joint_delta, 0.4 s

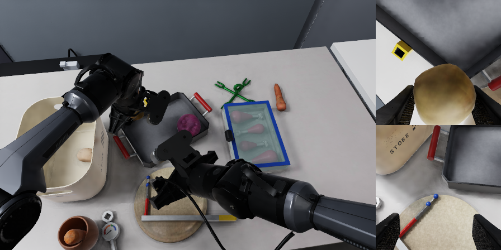R joints 54 89 -43 10 6 6, 260 -15 131, 46 50 -74, 57 -80 -18, 71. L joints -43 128 -111 16 65 77, 452 65 120, 37 5 -93, -83 46 -30, 54. Camera 60 -30 639, 53 -7 -85, -14 -99 0

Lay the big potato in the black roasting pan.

R589486571593346383495 L499566476478501505493
